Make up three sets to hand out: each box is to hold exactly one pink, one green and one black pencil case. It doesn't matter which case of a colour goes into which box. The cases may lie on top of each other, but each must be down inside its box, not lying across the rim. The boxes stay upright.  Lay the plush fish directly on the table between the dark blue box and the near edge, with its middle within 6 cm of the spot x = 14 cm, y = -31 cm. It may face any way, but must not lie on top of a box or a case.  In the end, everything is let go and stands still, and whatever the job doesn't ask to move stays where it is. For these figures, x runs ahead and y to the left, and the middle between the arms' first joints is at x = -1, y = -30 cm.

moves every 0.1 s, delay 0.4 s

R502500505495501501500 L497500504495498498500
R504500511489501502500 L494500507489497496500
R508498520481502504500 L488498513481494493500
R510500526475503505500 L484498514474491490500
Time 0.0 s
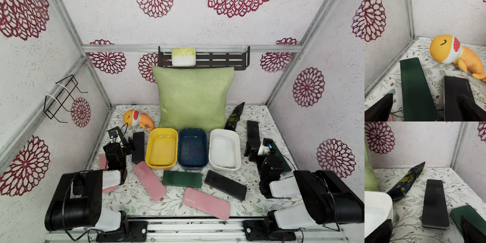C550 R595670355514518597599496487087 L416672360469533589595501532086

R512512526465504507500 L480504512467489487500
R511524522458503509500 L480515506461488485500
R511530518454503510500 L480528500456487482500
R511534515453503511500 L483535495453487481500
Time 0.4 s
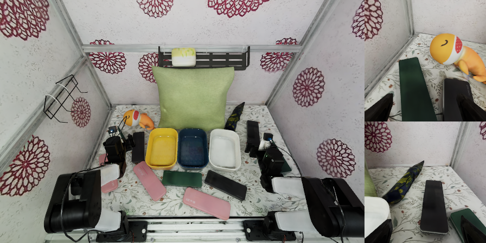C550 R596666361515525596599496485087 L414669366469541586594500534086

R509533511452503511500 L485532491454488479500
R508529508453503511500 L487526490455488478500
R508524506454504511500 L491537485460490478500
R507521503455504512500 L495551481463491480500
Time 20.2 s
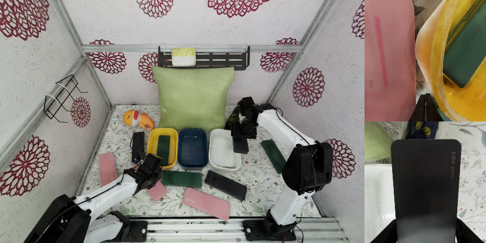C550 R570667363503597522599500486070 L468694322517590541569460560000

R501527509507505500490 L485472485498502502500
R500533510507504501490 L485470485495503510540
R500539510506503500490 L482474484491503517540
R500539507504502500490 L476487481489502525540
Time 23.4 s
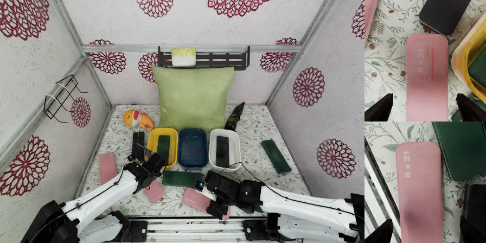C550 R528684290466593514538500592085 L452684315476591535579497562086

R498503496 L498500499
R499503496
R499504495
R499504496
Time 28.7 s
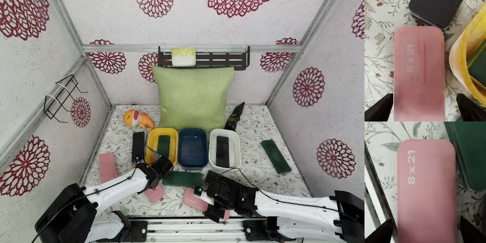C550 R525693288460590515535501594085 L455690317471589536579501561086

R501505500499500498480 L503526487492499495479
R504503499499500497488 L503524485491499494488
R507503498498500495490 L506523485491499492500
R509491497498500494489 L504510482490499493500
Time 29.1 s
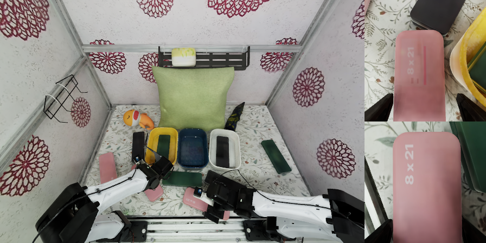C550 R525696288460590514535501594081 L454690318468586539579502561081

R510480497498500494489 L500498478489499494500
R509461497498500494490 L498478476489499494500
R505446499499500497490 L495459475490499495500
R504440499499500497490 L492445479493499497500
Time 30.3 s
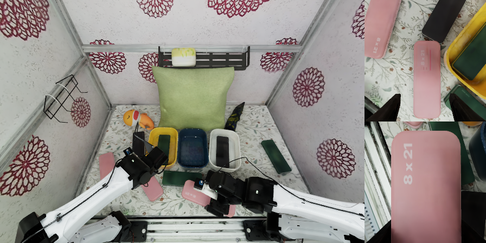C550 R524668288460590515535500594077 L453666313473589536579499562065

R499494502 L499502494497500499500
R498495502 L499501495497500499500
R499497501 L499501495497500499500
R499497501 L499501495497500499500
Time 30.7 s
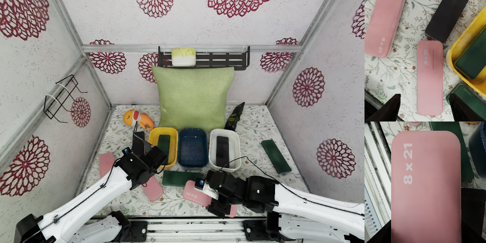C550 R525667288462591514535500594077 L452665312472590535578500562065

R498497501 L499501495497500499500
R498497501 L500501495497500499500
R498497501 L500501496
R498497501 L500500497
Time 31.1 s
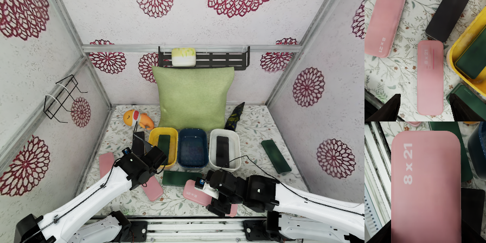C550 R525667288462591514535500594077 L452665312472590535578501562065

R498497501
R498497501
R499498501
hold
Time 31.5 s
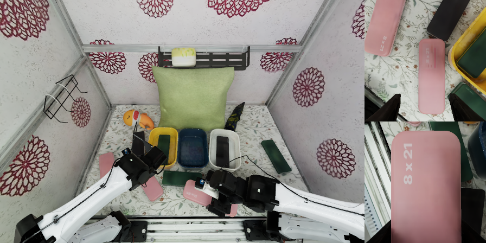C550 R525666288462591514535500594077 L451665311472590533578502562065

hold
hold
R505500513500507500490 L502505505505500503521
R511500525500515500490 L504510509509500507521
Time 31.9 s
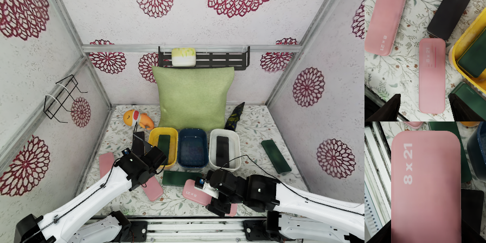C550 R525666288461591514535501594077 L451665311472590532578502562065

R520500546500528500490 L504532513512499509512
R526500559500536500490 L503553514513498511500
R532501571501544499490 L501555513512497507500
R534502576501547499490 L504544515511498503500
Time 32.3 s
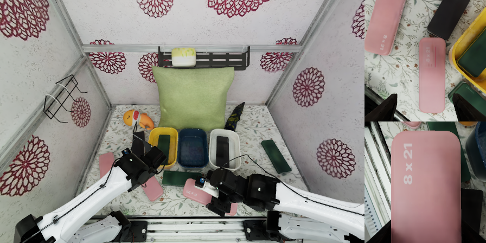C550 R526666290461591515538501593077 L452665311472590533579501562080

R534502579501549499490 L506522516512498498500
R534500581502551500490 L506509514510499498500
R534499582503551500490 L503503509507499499500
R535499582504552499490 L500502506505499501500
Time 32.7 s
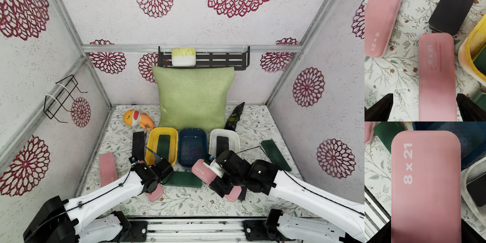C550 R534666309470591527569502572077 L451681311463585536579508561086

R533505574504548499490 L498503503504499502500
R532511565503544499490 L498503502503499502500
R524521540503531498490 L497503502503500503500
R515526522503520498490 L497503501503500503500
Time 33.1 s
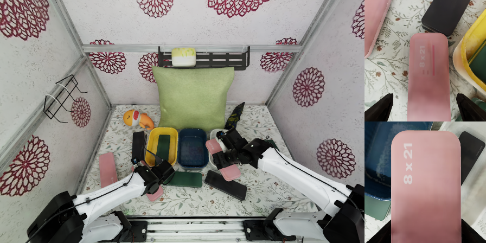C550 R545666334487592537596502529077 L453684314465584541578502562086

R509520509503511498490 L497503501503500503500
R505514504502506498490 L497503501502500503500
R505510503501504497490 L497503501502500503500
R505510502501504497490 L497503501502500503500
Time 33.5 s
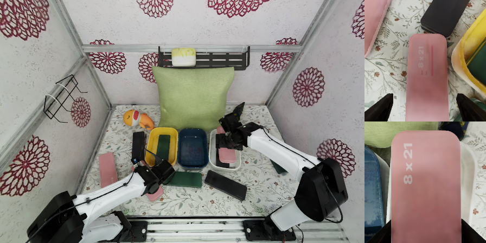C550 R553669353502592539600502490077 L453684314465584542578501563086

R505510500500503496490 L497503501502500503500
R506510500500503496490 L497503501502500503500
R506510500500503496490 L497503501502500503500
R506510500500503496490 L497503500502499502500
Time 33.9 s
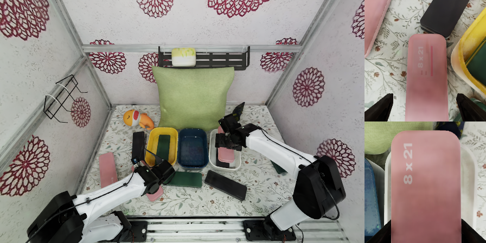C550 R554671355503591541599503486077 L454684314465584542578501563086

R506510500500503496490 L497503500
R506510499500503496490
R506510499499503496490
R505510499499502496490
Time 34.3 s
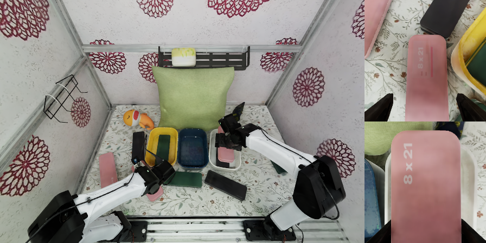C550 R554671355503591541599503485077 L453684315464583543578501562086

R504508499499502497490
R503507499500501497490
R503506499
R503506499
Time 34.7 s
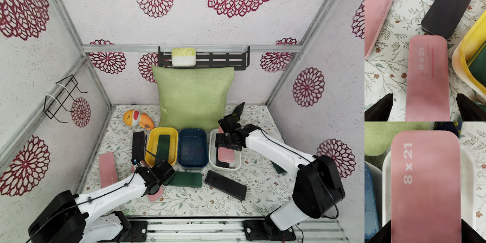C550 R554672355505591541599502484077 L453684315464582544578501563086

R503506498
R503506498
R502505498
R501504499
R501504499
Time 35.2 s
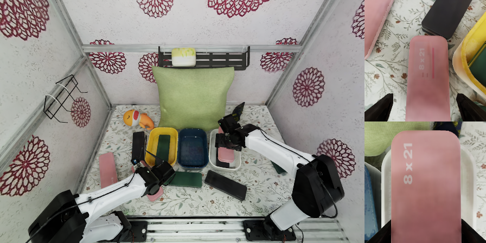C550 R554672355505591541599502484077 L453685315463582544578501563086

R501504499
R501504499
R501504499
R501504499
R500503499
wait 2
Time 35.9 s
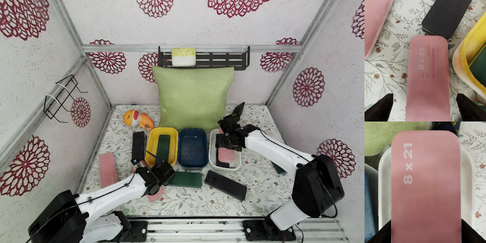C550 R555673355506591541599501483077 L453685315463582544578501563086

hold
hold
R498515501501500501490 L504508507501501499500
R497529502 L509516514503501498500
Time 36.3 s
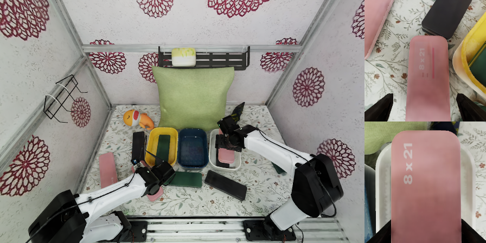C550 R555673355507591541599500483077 L453685315463582544578501563086

R497539501 L508521512502501498500
R496539503 L505520509
R496530505503500502490 L503516506502501498500
R496523506504500502490 L503514505
R497512505503500502514 L502512504501501499500
R498507501500500501511 L502511503
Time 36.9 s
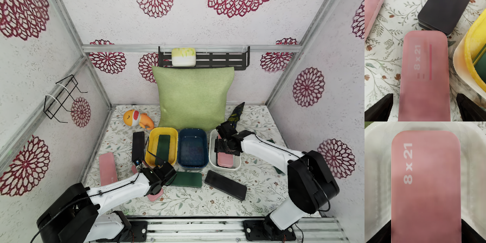C550 R556684353508592539599498483077 L454690316463582544578501563086

R499491497498500500509 L501508503500501500500
R500475497 L501508501
R499450494499497501500 L501507499498500500479
R498428492501494501500 L501507497497500499479
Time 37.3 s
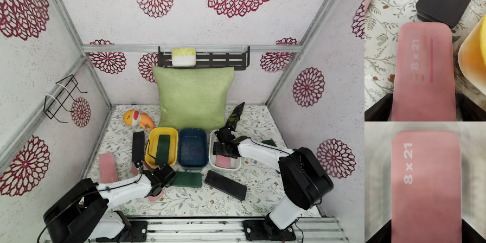C550 R555690355508590542598500483082 L454695316464582544578501563086

R499434471503478501500 L500505495496500499488
R499453449503463501500 L499504493495500499490
R500481430501450499500 L497491490494500500490
R496496426501444499500 L494478488494500500490
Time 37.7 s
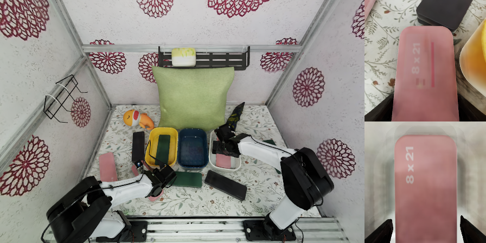C550 R555684355508591541598499483086 L453695317461580546578502563077

R491499430503440501500 L492458486494500500490
R489498433505439503500 L492442487496500499490
R488497433505438506500 L490436487496500500490
R488499431504438506500 L486438483494500502490
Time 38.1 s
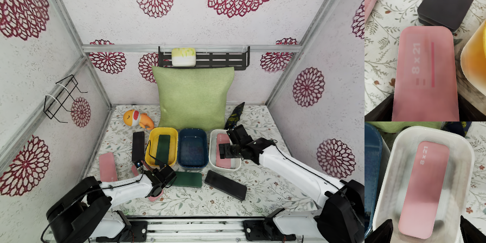C550 R556669341494588548599500513086 L452695316460580545578504563076

R488521442502448506500 L488451485494500502490
R488542453500458505500 L493462489496501500490
R489548468499472505500 L495478491496501500490
R488535485501483506500 L496488493496501500490
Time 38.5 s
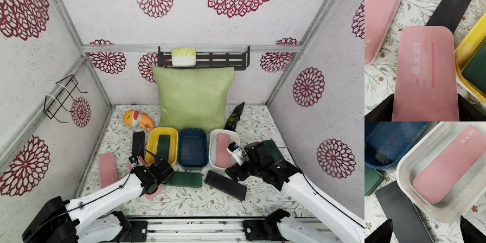C550 R556669321468585542578498562086 L452677315464581546578499563076

R487511500505490508500 L498494495497501500490
R488497505505493508500 L500495496
R489491504504495507500 L501495498
R491492501502496506500 L501495498
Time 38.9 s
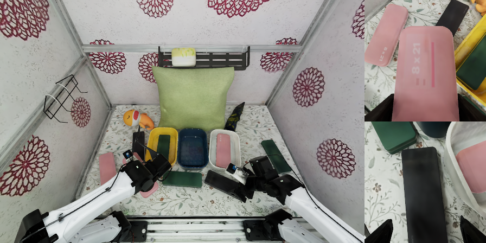C550 R556684306456586525552501585086 L450666314463581546578500563076

R492493499501496505500 L502495499
R493494498501497505500 L502495499
R494494498500497505500 L502495499
R494495498500497505500 L502495499
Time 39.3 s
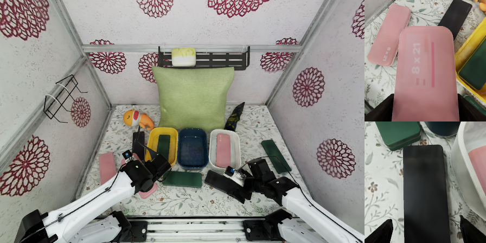C550 R555687307454585526548500588086 L449666313462581544577502563076

R494495497500497505500 L502495499
R493495497500497505500 L502495499
R494495497500497505500 L501496499
R494495497500497505500 L500498499
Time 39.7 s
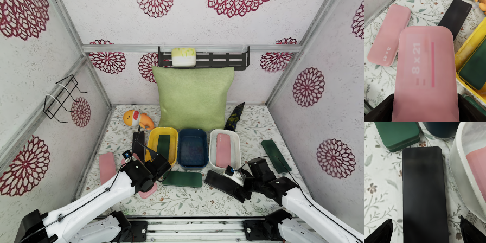C550 R555686307453584526548499588086 L449666313462581544577502563076

R494495496499497505500
R494495496499497505500
R494495496499497505500
R493501498501496505500 L507499514500506499490
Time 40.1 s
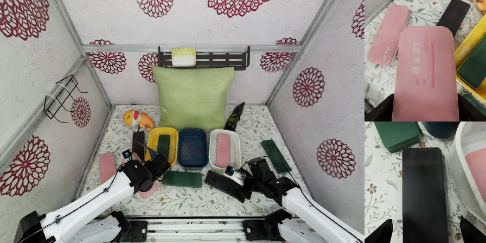C550 R555686307453584527548499588086 L450665313463582544578501563076

R493507500503496506500 L513499529500512499490
R493513499502496506500 L526500555500522499490
R493514499501497506500 L537501574501531499490
R492511501501497506500 L546501588502539499490
R492509501502497506500 L552498596504544497490
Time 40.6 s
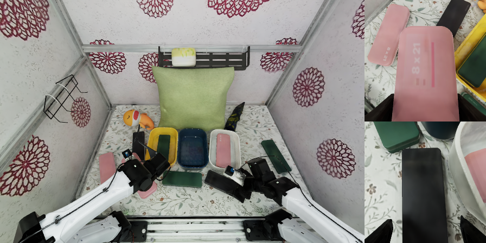C550 R555687308453584527548498588086 L449665314464582544579502561076

R493507500501497505500 L553499594505544497490
R493505499501497505500 L552502590506543496490
R494504499500497505500 L541512563506533497490
R496506495499498504500 L530520540506523497490
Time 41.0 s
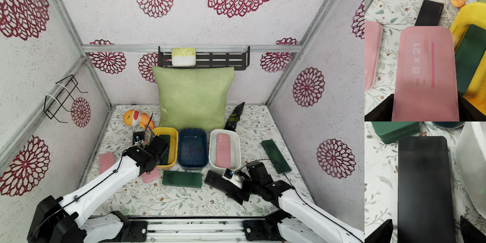C550 R555694307453584527547499588086 L456667332474585546591506541076

R498506492497498502473 L522528523507514496490
R499505491497498501473 L516536518508508495490
R502504489495498500484 L512542514506504496490
R503504486494499499489 L510541513506502496490
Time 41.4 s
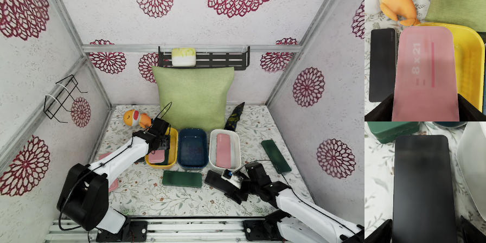C550 R554695308451582528547498588086 L466671355492585551600504508076

R503493484493499499489 L509532513506502496490
R503482482492499498489 L508530509505501496490
R501462483493499499490 L507519508504501497514
R497446486494498500490 L504515503502501498511
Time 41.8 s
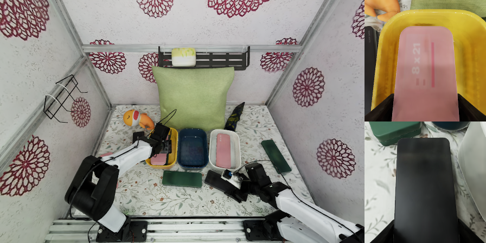C550 R553695308449581528547499588070 L469682357497585552600504500076

R495437487495499501490 L503498500500501498509
R496439484494499501490 L504481501
R497451485495499501490 L502458503
R496461490497499502490 L500436505501500497500
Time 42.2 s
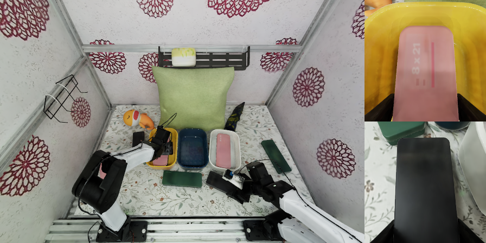C550 R554689306452584526547500588070 L470689359498583555600503500082

R497477491498499502490 L477440512493497497500
R497486492498499502490 L455458515482494498500
R498492493498499503490 L433489515471492499500
R497491495499499503490 L428514510463493499500
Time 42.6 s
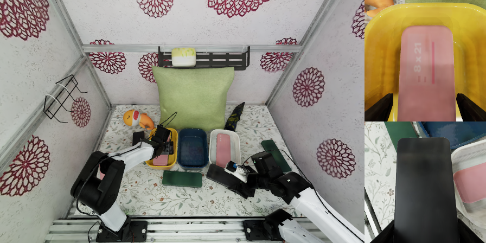C550 R552670306451583527546498589070 L469683359498584554600503499086

R496490497500499504490 L432531504459495497500
R496490497500499504490 L437532502459496495500
R496490497500499504490 L459544495469499494500
R496490497500499504490 L480556489477501495500
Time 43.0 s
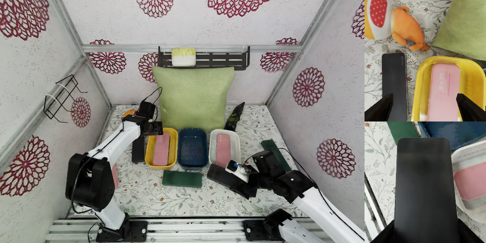C550 R553668305452584526546500589070 L453663371495588547599500511086

R496490498500498504490 L499558481484503495500
R496489498501498504490 L510550490491504496500
R496489498501498504490 L509535497497503497500
R495489498501498504490 L508522504500502497500
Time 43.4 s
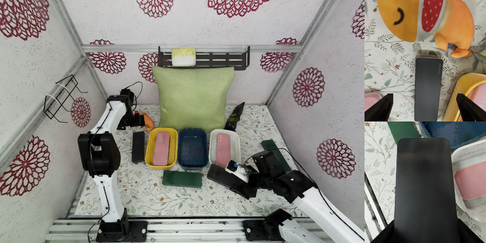C550 R553668305452584525547500588070 L429671378493598518598503521086

R495489498501499504490 L507515507501501498500
R496489498501499504490 L507513506
R496489498501498504490 L507513504
R495489498501498504490 L507513504
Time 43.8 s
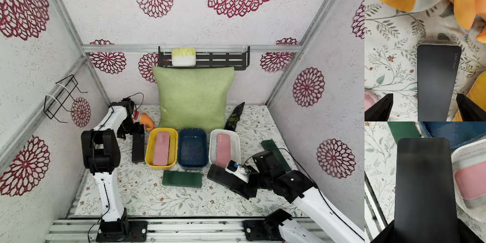C550 R553668305452584525547500588070 L428683372495600505598504518086

R495489498501498504490 L507513504
R495489498501498504490 L507513504
R495489498501498504490 L507513504
R495489498501498504490 L507513504
R495490498501498504490 L507513503
R496493497500498504490 L506511503
R497497497 L505507501
R498498498 L504505500
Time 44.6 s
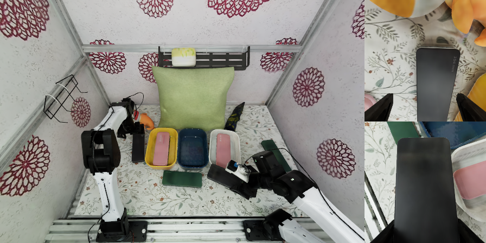C550 R553668305452584525547500588070 L428683373495600507598503518086

R498498498 L503505500
R498498499 L503505499
R498498499 L503505499
R498498499 L503505499
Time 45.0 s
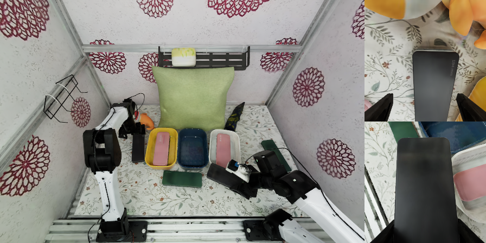C550 R552666304450583526546500589070 L429685374496600507598503518086

R498498499 L503505499
R499498499 L503505499
R499498500 L503505499
R499498500 L503505499
R498498499 L503505498
R489498511500507501490 L503505498
R479498523500515501490 L502505498
R464497545501528501490 L502504498
R455497564502540501490 L502504498
R449495579505551502490 L502504498
R446491588508557503490 L502504499
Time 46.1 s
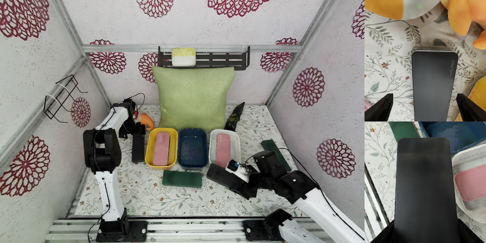C550 R551666304450583525547501588070 L430685374496600507598502518086

R446487590510560504490 L502504499
R447486591510562504490 L502504499
R455494581509558503490 L502504499
R465503569507554502490 L502504499
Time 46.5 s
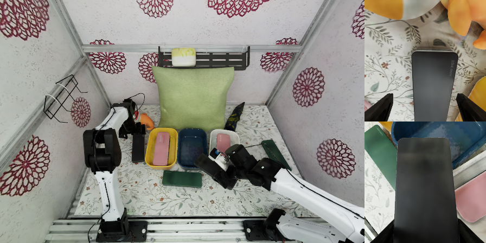C550 R535669318464587533570502571070 L430685374496600507598502518086

R488518542505540499490 L502504499
R505528521503527497490 L502504499
R514536507503516496490 L502504499
R510538506504510498490 L502504499
